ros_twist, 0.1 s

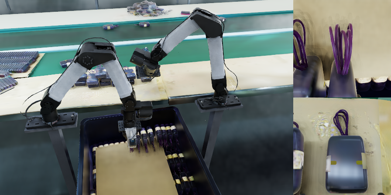R 240 -71 58, 71 3 -70, 3 -100 -1, 75. L -14 54 -136, 6 3 -100, 1 100 3, 25. Camera -813 116 697, 79 -14 -60, -18 -98 0

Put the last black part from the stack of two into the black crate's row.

right_twist: {linear: {x: 0.052, y: -0.004, z: -0.058}, angular: {x: -0.02, y: -0.02, z: 0.03}}
right_gripper: {position: 0.074}
left_twist: {linear: {x: 0.000, y: 0.000, z: 0.000}, angular: {x: 0.00, y: 0.00, z: 0.00}}
left_gripper: {position: 0.037}
